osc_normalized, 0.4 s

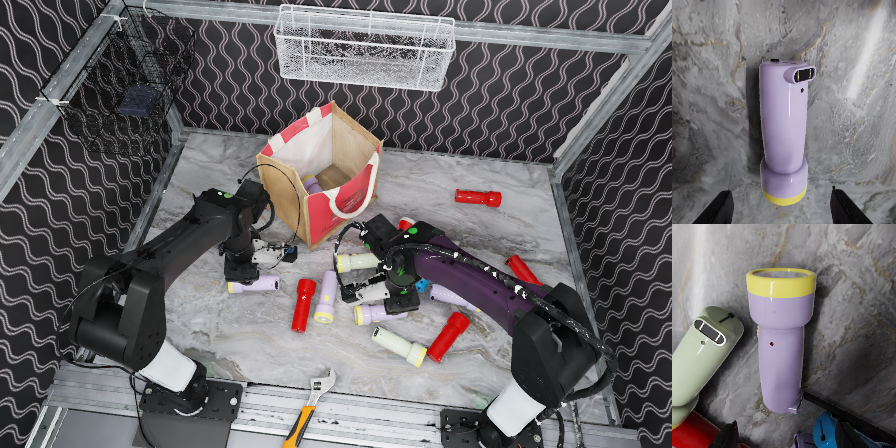R 231 -90 90, 0 -1 -100, 96 27 0, 57. L 262 237 91, -1 1 -100, -98 -18 1, 57. Camera -85 20 884, 53 4 -85, 11 -99 2

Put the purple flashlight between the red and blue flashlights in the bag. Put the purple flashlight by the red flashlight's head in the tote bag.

[-0.001, -0.011, -0.235, -0.002, 0.002, 0.000, -0.25, 0.009, -0.024, -0.176, 0.001, 0.001, -0.010, -0.24]
